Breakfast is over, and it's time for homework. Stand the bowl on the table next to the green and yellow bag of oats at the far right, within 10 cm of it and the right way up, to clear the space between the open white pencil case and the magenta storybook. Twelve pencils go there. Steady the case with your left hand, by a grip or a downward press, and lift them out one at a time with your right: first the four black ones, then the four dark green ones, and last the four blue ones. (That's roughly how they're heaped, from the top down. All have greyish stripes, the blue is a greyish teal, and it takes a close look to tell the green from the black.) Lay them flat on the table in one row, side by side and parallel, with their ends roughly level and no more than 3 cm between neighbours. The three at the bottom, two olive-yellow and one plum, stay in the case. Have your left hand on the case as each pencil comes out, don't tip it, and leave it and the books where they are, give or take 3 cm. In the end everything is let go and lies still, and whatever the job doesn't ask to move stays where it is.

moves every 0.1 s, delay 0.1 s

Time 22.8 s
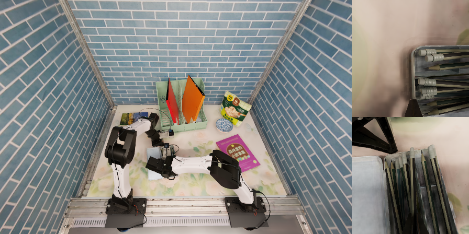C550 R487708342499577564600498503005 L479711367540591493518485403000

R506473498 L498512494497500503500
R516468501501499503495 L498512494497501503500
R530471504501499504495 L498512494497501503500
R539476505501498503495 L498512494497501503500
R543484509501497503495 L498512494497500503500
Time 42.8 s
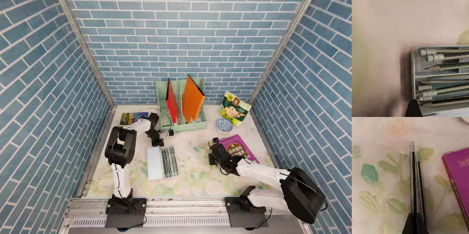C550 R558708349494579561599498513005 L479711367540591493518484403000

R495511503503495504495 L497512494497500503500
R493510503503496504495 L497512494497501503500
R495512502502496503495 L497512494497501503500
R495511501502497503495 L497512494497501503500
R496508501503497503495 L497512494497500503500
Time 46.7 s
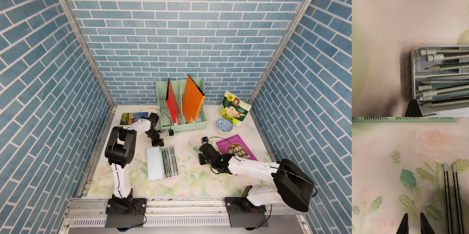C550 R535704349484577562597502523015 L479711367540591493518484403000

R472496502501506501500 L497512494497500503500
R469496501501505500500 L497512494497501503500
R461498501500504500500 L497512494497501503500
R470498501500503500500 L497512494497501503500
R471498501501504500500 L497512494497500503500
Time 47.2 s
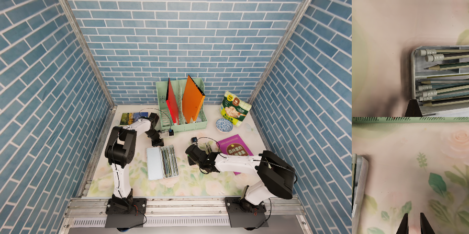C550 R522704349482577562597504523015 L479711367540591493518484403000

R469498500501504499500 L497512494497500503500
R460498500501503499500 L497512494497500503500
R469498500 L497512494497501503500
R475499501501504499500 L497512494497501503500
R479500500500504498500 L497512494497501503500
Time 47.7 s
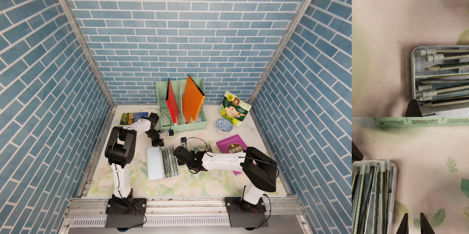C550 R508703349482576562597505522015 L479711367540591493518484403000

R477501500500503498500 L497512494497500503500
R479500499500502498500 L497512494497500503500
R484501499501503498500 L497512494497501503500
R491501500501503497500 L497512494497501503500
R494503499501503497500 L497512494497501503500
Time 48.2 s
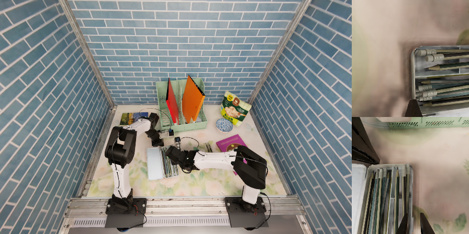C550 R500703349481576562597506522015 L479711367540591493518484403000

R495505499501502497500 L497512494497500503500
R494506499501502498500 L497512494497500503500
R493506498501502498500 L497512494497500503500
R492505499501502499500 L497512494497501503500
R491503499502502499500 L497512494497501503500
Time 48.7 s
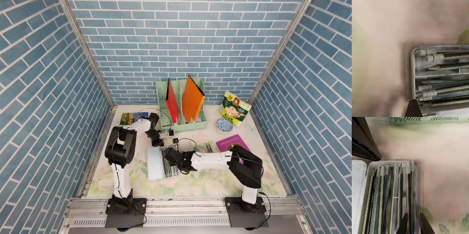C550 R498706348482577561597505522015 L479711367540591493518484403000

R493501500502502499500 L497512494497501503500
R495500501502502499500 L498512494497500503500
R496499502502503500500 L497512494497500503500
R497498502502503500500 L497512494497501503500
R497499502502503499500 L497512494498501503500
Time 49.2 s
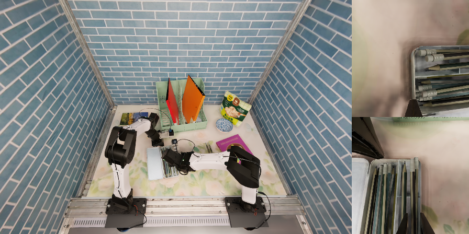C550 R497707347482577561597505522015 L479711367540591493518484403000

R497499502502502499500 L497512494497501503500
R498499501 L497512494497500503500
L497512494497500503500
R502501499 L497512494497501503500
R502501499 L497512494497501503500
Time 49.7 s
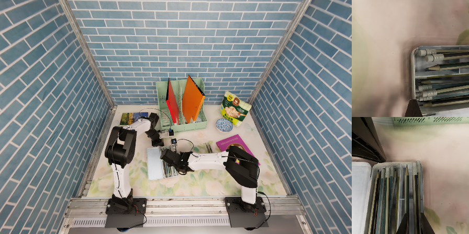C550 R496706348484576563598504521015 L479711367540591493518484403000

L497512494497501503500
L497512494497500503500
L497512494497500503500
L497512494497501503500
L497512494497501503500
R499503500 L497512494497501503500
R499506500 L497512494497500503500
R499508500499500499500 L497512494497500503500
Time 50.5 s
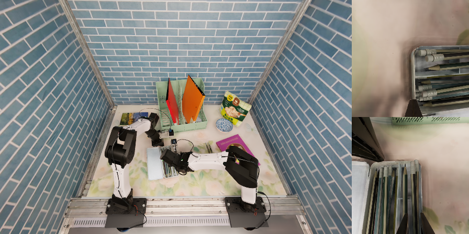C550 R497707348485576563598503520015 L479711367540591493518484403000

R499509500 L497512494497500503500
R499509500499500499500 L497512494497501503500
R499505500 L497512494497501503500
R498502501 L497512494497501503500
R498500501 L497512494497500503500
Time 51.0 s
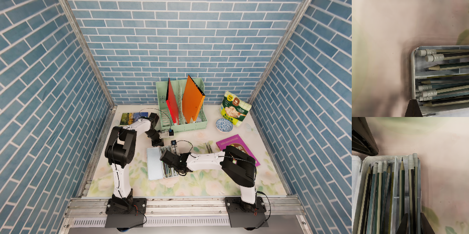C550 R497710347487578562598501520015 L479711367540591493518484403000

R498499501 L497512494497500503500
R498499501 L497512494497500503500
R497499501 L497512494497501503500
R498499501 L497512494497501503500
R498499501 L497512494497501503500
R498500501 L497512494497500503500
L497512494497500503500
L497512494497501503500
L497512494497501503500
L497512494498501503500
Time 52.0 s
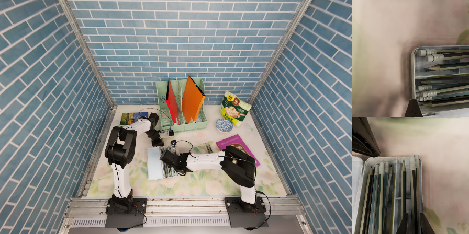C550 R497710348486577562598501520015 L479711367540591493518484403000

L497512494497500503500
R500500499500500500486 L497512494497500503500
R500500499500500500486 L497512494497501503500
R500500499500500500495 L497512494497501503500
R500500500500500500495 L497512494497501503500
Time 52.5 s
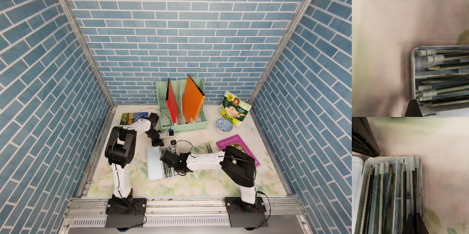C550 R497710348486577562598502520005 L479711367540591493518484403000

R500500500500500500495 L497512494497500503500
R498494501 L497512494497500503500
R496487503500500501496 L497512494497501503500
R497481502 L497512494497501503500
R500479501 L497512494497501503500
R515478500 L497512494497500503500
R527474501498500498496 L497512494497500503500
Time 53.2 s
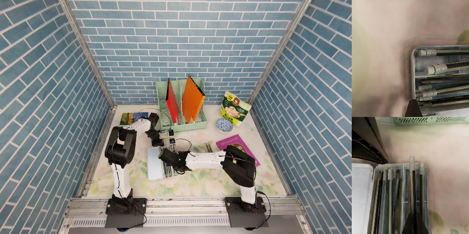C550 R495706348485577562598503520005 L479711367540591493518484403000

R540478503497500499496 L497512494497500503500
R550486505496500497496 L497512494497501503500
R554497503495499496496 L497512494497501503500
R539501500496498496496 L497512494497501503500
R537500499496497496496 L497512494497500503500
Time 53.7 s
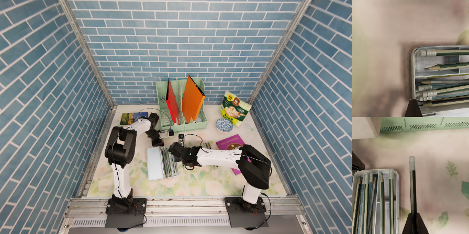C550 R511702351488580559599503517005 L479711367540591493518484403000

R538498501497497497496 L497512494497500503500
R547498502496498497496 L497512494497500503500
R537496502497498498496 L497512494497501503500
R534496501497497499496 L497512494498501503500
R536498500497496499496 L497512494497501503500
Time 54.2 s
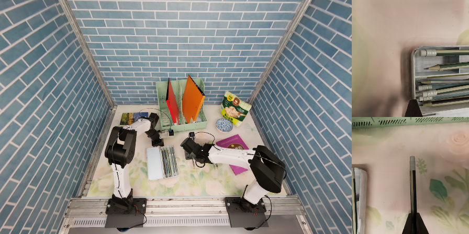C550 R524701354490582556599502515005 L479711367540591493518484403000

R545500501496497498496 L497512494497500503500
R534498501497497499495 L497512494497500503500
R531500501497496499496 L497512494497501503500
R534504499496495498495 L497512494497501503500
R542507499496496498495 L497512494497501503500
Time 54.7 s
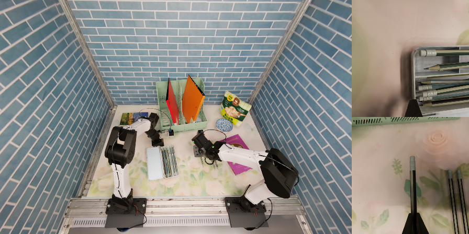C550 R541703356492586551599501513005 L479711367540591493518484403000

R536513500497497499496 L497512494497500503500
R524517498498495500495 L497512494497500503500
R514519498499494500495 L497512494497500503500
R507513499500495500495 L497512494497501503500
R503512500501496501495 L497512494498501503500
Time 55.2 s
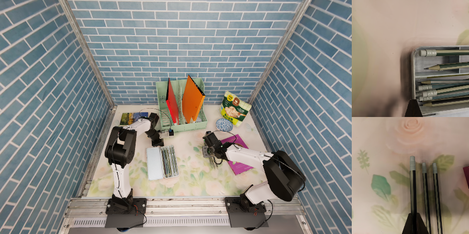C550 R550708357492587548599501514005 L479711367540591493518484403000

R501514499501497500495 L497512494497501503500
R503517498 L497512494497500503500
R503515497 L497512494497500503500
R503512498 L497512494497501503500
R503508498 L497512494497501503500
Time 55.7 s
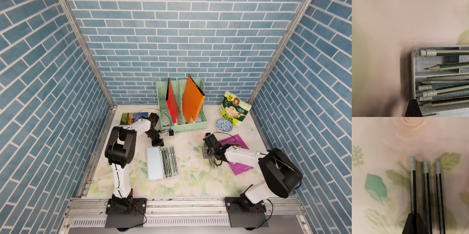C550 R550712357492587549599501515005 L479711367540591493518484403000

R503509498 L497512494497501503500
R503511497 L497512494497500503500
R503513497 L497512494497500503500
R504511496 L497512494497500503500
R504507497 L497512494497501503500
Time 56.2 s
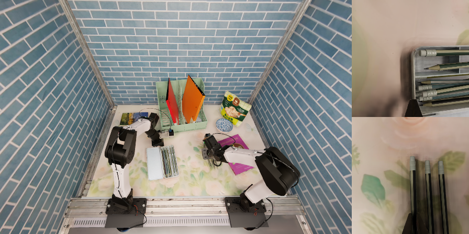C550 R550715357492587549599501515005 L479711367540591493518484403000

R504504497 L497512494498501503500
R504503496 L497512494497501503500
R504504496 L497512494497500503500
R504504495 L497512494497501503500
R503503496 L497512494497501503500
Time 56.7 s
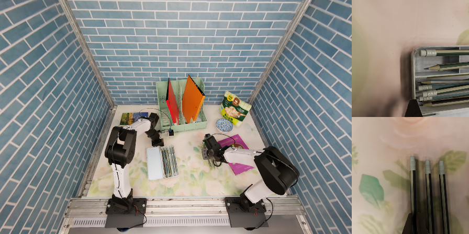C550 R550716356492587549599501516005 L479711367540591493518484403000

R501501498 L497512494497500503500
L497512494497500503500
R500498501 L497512494497501503500
R500498500 L497512494497501503500
L497512494497501503500
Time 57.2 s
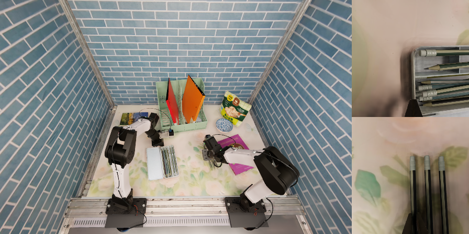C550 R551717356492587548599500517005 L479711367540591493518484403000

L497512494497500503500
L497512494497500503500
L497512494497501503500
L497512494498501503500
L497512494498501503500
L497512494497500503500
L497512494497500503500
R500500500500500500514 L497512494497501503500
R500500500500500500505 L497512494497501503500
L497512494497501503500
